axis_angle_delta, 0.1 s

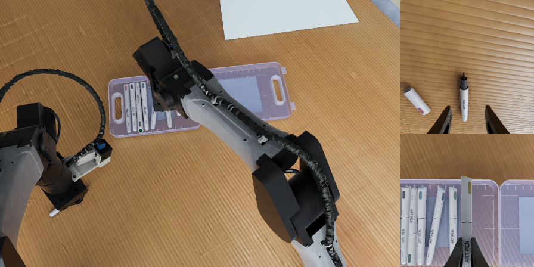R 489 34 63, 47 2 -88, 4 -100 0, 11. L 291 268 44, -3 0 -100, -81 -59 2, 41. Camera 76 22 798, 39 -4 -92, -10 -99 0

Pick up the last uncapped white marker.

right position: -0.5 -0.2 -2.5; rotation: -0.51 0.67 -0.53 1.5; gripper: 0.0
left position: 0.4 0.2 -1.5; rotation: 0.16 -0.93 -0.32 0.8; gripper: 4.3
